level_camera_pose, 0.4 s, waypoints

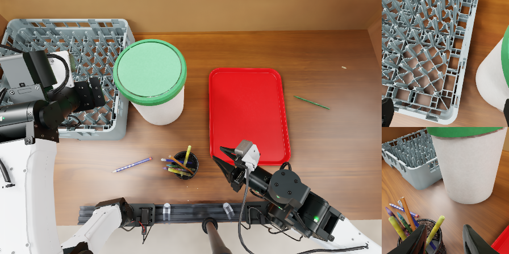R 79 560 101, -75 30 58, 64 16 75, 33. L -288 488 255, -14 77 62, 98 1 21, 94. Camera 785, 0 95 31, 100 0 0
R520640275425530558564516575033 L428622314486577562598501521094

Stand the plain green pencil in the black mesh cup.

R549653290455549574582555513034 L428622314486577563598501521094
